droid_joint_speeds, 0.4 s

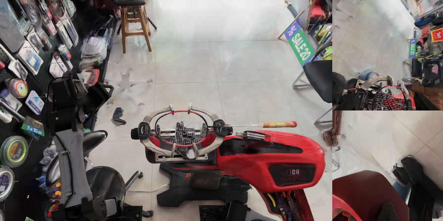R joints -115 157 82 -3 -28 31, -107 -649 715, 35 -36 -86, -49 71 -50, 0. L joints 14 80 98 -54 31 -35, 375 239 1321, 79 -33 -51, 18 -68 71, 69. Camera -90 4 1902, 55 1 -83, -1 -100 -2

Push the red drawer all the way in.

[0.24, 0.02, -0.08, 0.16, -0.13, 0.20, 1.00, 0.00, 0.00, 0.00, 0.00, 0.00, 0.00, 0.25]
